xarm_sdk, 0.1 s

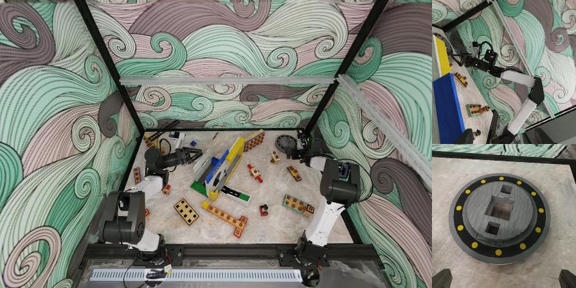R 528 -407 60, 78 1 -63, 5 -100 4, 95. L 336 132 285, 25 -96 8, -47 -5 88, 53. Camera -116 52 876, 65 1 -76, 0 -100 -1
right.set_servo_cartesian([527.6, -407.3, 59.9, 176.1, -51.0, 5.9])
right.set_gripper_position(845)
left.set_servo_cartesian([336.2, 131.9, 285.4, 84.7, -27.6, 17.0])
left.set_gripper_position(468)

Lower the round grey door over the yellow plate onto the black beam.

right.set_servo_cartesian([549.8, -400.6, 70.6, 179.1, -59.5, 3.4])
right.set_gripper_position(850)
left.set_servo_cartesian([336.1, 131.9, 285.5, 84.6, -27.6, 17.0])
left.set_gripper_position(474)
